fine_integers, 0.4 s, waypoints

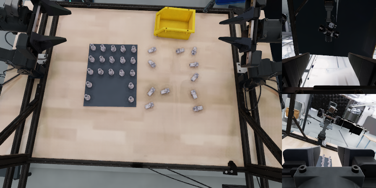R 6 -213 358, 2 100 -7, 94 1 35, 35. L -1 208 358, 1 -99 -10, 100 1 -3, 80. Camera -296 -3 768, 28 0 -96, 4 -100 1
556,-21318,35815,-10790,-15267,-14360,3458,-140,20823,35847,12650,13078,-11715,7980

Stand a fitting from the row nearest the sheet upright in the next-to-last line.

496,-20896,35328,-10875,-15422,-14201,3524,-3075,8389,29061,13534,17925,-9391,7980
